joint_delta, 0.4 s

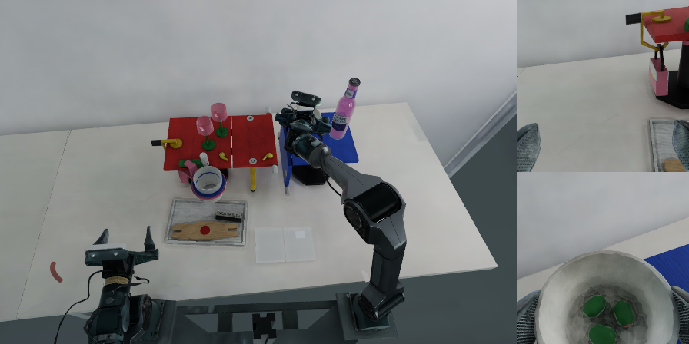R joints 28 113 -89 -63 43 86, 524 -172 225, 82 -27 -50, -32 -95 -1, 92. L joints 10 0 2 6 19 3, 181 326 174, 97 10 -23, 7 -99 -11, 100. Camera -123 11 916, 54 -3 -84, -4 -100 1

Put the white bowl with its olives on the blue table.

R501505517466493539489
